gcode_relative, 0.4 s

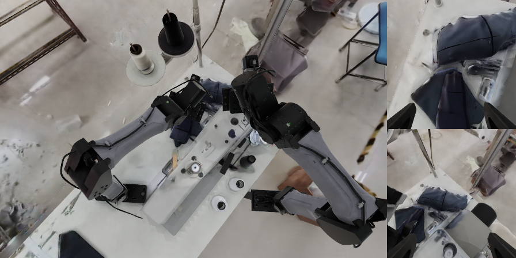R 327 -110 306, 70 10 -71, 14 -99 1, 90. L 342 57 128, 48 -11 -87, -33 -94 -6, 88. Camera 48 5 890, 25 4 -97, 5 -100 -2

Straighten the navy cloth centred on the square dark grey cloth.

M2
